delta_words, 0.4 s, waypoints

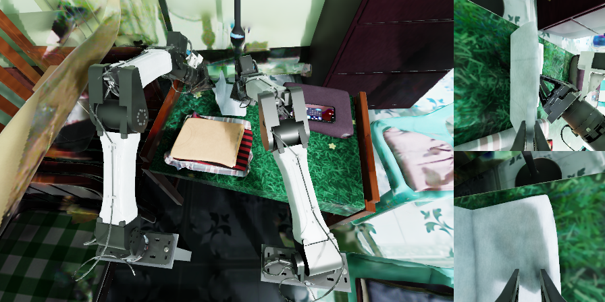R 26 664 630, -13 83 55, 94 28 -20, 23. L -87 565 602, 60 74 29, 78 -62 -3, 9. Camera 686, -5 87 49, 100 5 0

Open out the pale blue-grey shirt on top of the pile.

R right 6 down 13 near 1 tipnear 1 ccw 1 close 11 L right 2 down 2 near 4 tipnear 1 close 9
